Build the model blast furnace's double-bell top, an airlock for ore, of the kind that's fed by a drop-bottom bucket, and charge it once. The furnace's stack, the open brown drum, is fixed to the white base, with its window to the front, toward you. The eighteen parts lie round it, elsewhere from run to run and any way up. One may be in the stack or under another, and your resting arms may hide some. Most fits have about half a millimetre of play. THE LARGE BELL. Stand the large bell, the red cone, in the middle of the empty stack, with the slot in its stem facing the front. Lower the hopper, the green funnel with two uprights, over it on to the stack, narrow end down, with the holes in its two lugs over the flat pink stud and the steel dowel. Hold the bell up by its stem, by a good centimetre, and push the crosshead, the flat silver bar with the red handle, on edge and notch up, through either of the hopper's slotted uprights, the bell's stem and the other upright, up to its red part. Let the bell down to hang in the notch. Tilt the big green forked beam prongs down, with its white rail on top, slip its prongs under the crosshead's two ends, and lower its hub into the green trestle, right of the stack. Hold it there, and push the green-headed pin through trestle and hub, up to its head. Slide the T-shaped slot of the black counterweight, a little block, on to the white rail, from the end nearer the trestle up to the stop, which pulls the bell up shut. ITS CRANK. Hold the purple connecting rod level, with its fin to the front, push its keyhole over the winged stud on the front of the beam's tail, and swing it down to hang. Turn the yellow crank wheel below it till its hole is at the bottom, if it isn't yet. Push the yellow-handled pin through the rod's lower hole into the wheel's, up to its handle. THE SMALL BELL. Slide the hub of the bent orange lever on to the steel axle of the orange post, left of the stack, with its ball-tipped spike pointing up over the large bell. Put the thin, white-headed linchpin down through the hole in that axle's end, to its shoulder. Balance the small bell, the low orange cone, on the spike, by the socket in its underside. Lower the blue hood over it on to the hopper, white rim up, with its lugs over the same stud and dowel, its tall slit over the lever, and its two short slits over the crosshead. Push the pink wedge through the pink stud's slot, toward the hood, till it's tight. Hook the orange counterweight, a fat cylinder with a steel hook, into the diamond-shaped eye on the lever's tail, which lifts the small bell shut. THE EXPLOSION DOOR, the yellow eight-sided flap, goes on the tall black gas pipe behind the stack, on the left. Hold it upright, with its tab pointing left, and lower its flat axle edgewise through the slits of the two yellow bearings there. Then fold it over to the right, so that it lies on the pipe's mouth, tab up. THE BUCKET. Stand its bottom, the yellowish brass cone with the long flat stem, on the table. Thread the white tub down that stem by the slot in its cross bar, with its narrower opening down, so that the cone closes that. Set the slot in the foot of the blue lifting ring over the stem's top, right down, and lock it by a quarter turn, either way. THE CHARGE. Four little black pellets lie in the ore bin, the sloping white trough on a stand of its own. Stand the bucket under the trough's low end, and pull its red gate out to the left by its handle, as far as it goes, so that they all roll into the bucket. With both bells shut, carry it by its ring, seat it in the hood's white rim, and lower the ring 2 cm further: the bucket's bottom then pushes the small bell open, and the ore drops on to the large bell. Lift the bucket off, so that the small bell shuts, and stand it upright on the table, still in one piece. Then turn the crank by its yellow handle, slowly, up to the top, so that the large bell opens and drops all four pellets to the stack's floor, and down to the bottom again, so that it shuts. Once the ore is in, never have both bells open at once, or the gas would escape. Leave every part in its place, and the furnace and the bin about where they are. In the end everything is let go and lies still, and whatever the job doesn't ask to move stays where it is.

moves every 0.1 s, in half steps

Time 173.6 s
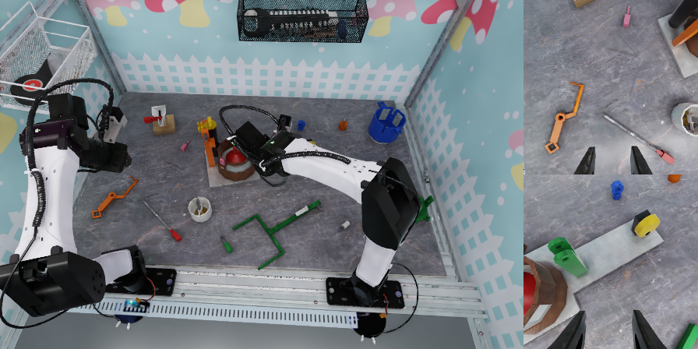C557 R511675382525570567593501464037 L411659362511588547598499480027

R588476467502540498500
R594478465502542498500
R600480462500544496500
R590482465500538496500
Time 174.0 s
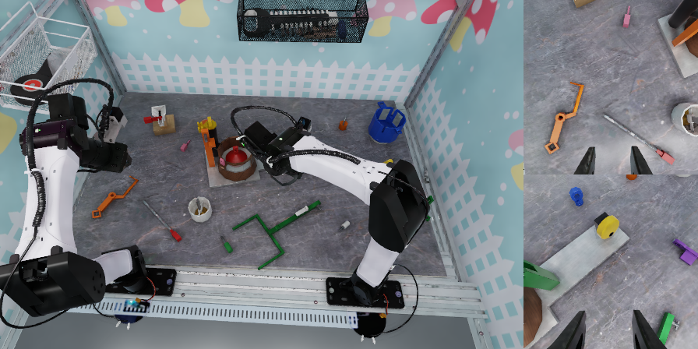C557 R523674380537570561585502447037 L411659362511588547598499480027

R594490463500540496500
R598496458502542496500
R588498461502538496500
R590500461502540496500
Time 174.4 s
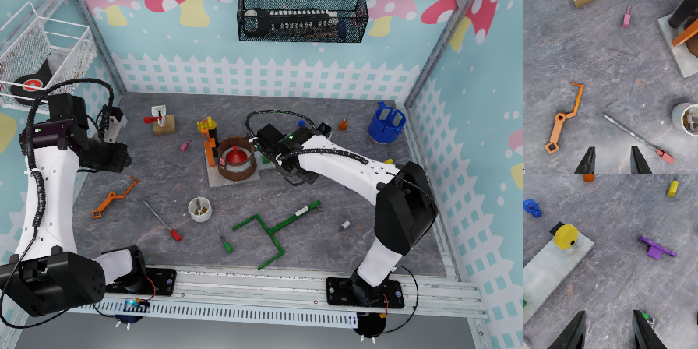C557 R535676377547571553574501432037 L411659362511588547598499480027

R590504461502540496500
R584502463502536496500
R588504463502538494500
R590504461502540496500
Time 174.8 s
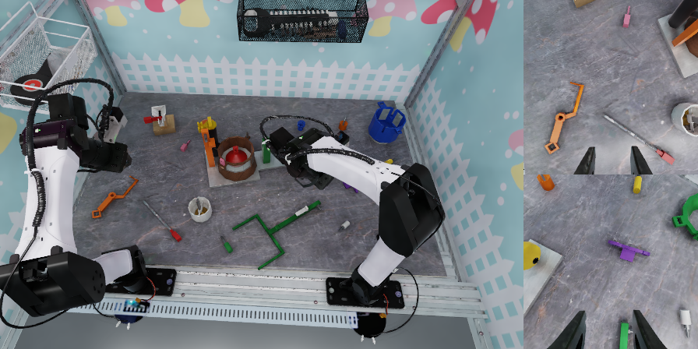C557 R547679374556571543560501420037 L411659362511588547598499480027

R582504463500536494500
R584506459500538494500
R584506459500538494500
R578506459500534494500
